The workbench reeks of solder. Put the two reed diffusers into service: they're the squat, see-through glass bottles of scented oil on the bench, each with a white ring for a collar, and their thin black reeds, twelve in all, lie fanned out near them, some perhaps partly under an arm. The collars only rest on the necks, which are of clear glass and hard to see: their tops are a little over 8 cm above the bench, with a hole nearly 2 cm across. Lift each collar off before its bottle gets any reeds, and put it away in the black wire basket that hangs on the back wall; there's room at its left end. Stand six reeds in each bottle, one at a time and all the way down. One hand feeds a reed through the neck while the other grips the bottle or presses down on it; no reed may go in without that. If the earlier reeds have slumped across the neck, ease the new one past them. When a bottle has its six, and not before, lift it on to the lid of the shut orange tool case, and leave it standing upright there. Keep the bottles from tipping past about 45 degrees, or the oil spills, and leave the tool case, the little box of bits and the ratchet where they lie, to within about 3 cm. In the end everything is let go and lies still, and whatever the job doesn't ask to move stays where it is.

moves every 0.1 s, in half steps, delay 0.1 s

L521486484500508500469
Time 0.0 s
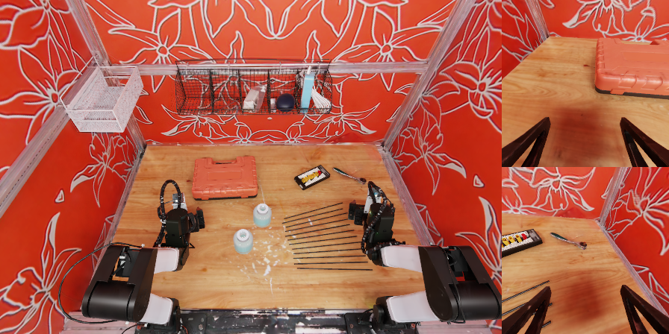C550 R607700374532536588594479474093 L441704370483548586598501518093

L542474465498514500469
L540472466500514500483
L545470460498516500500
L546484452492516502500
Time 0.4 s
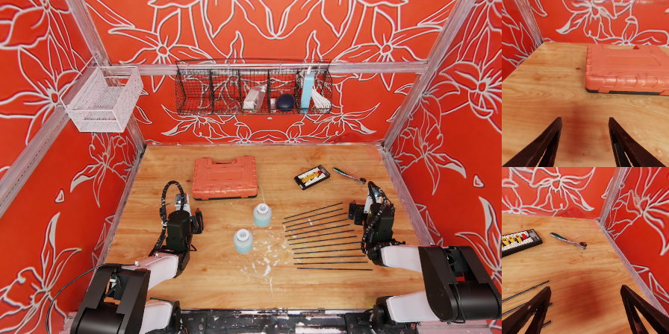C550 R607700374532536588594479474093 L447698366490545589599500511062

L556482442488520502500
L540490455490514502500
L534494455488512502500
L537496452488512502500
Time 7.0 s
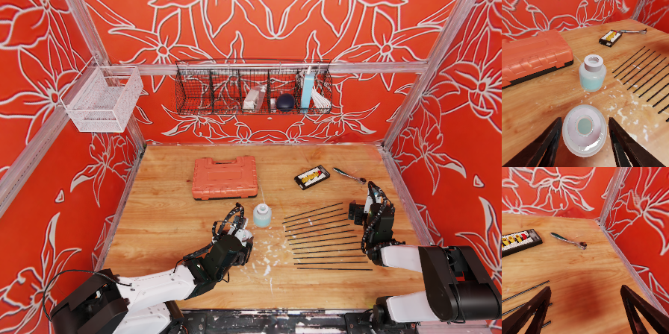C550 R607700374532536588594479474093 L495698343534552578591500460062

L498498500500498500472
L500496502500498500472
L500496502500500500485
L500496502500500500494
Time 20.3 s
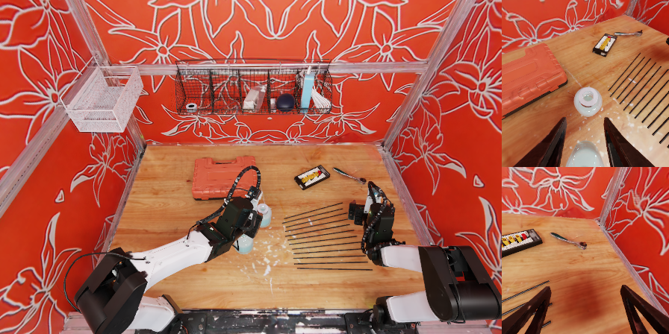C550 R607700374532536588594479474093 L505688358538561570587502451050

L512476508507498493500
L512476508507498493500
L512476508507498493500
L509478506507498493500
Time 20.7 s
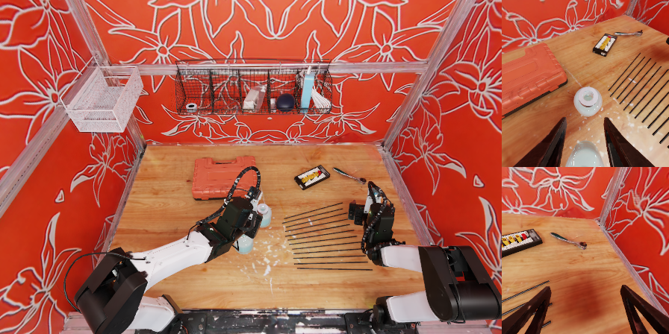C550 R607700374532536588594479474093 L505688358538560571588502452050

L507480507505498495500
L505484505505498495500
L503486504
L503488504
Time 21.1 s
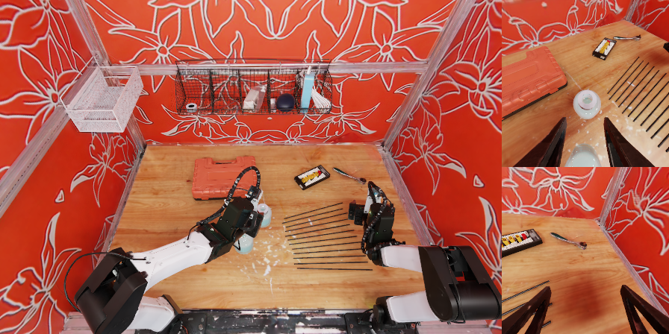C550 R607700374532536588594479474093 L506686359538558572588501452050

L502492502
L502494502
L502494502
L502494500
L500496500
L500496500
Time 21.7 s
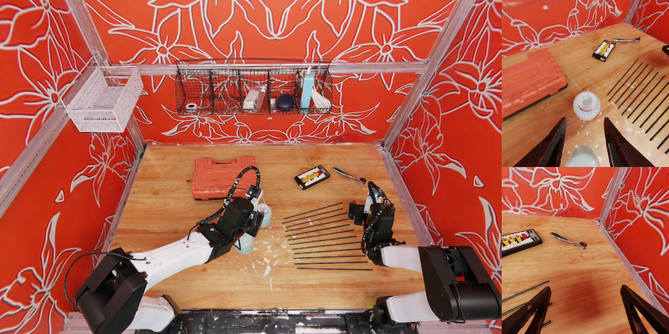C550 R607700374532536588594479474093 L506686359539557573588501453050

hold
hold
hold
hold
L505514507498500500512
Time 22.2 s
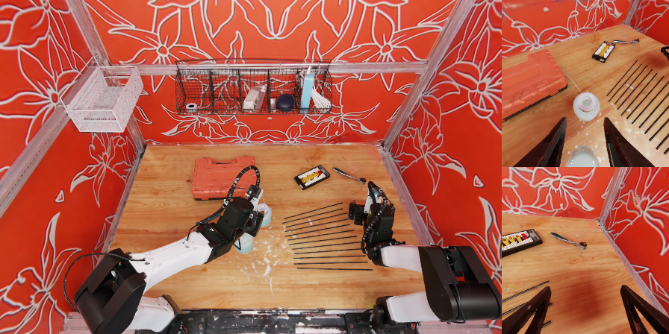C550 R607700374532536588594479474093 L506685359539557573588500453050

L511526516498500500512
L520540527498500500507
L522554530
L519544523
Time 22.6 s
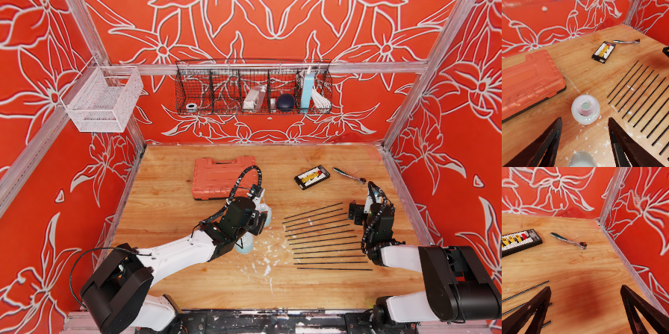C550 R607700374532536588594479474093 L508688361539557573588500453061

L516532521
L515522524
L515526524
L510528518
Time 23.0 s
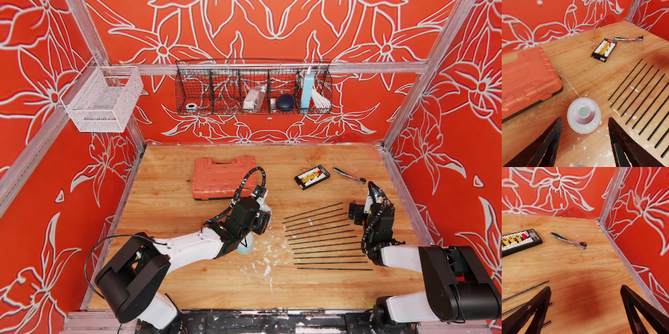C550 R607700374532536588594479474093 L510692364539556573588500453061

L505526517
L505524517
L505524517
L505528515
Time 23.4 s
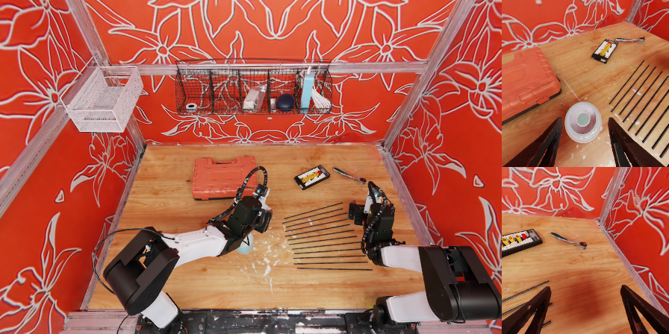C550 R607700374532536588594479474093 L512694366539556573588500453061

L503530516
L503526514
L500524508
L499520504
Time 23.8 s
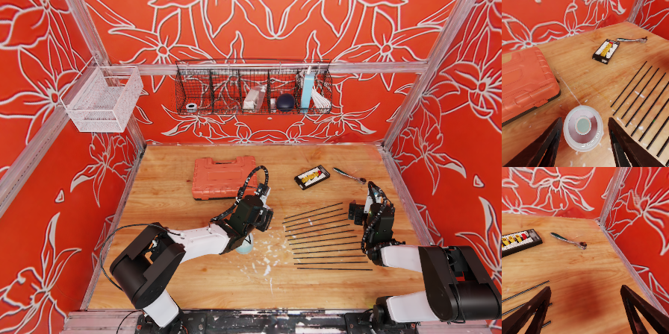C550 R607700374532536588594479474093 L513695368539556574589500454061

L496520503
L496522503
L496522503496502503500
L496520501
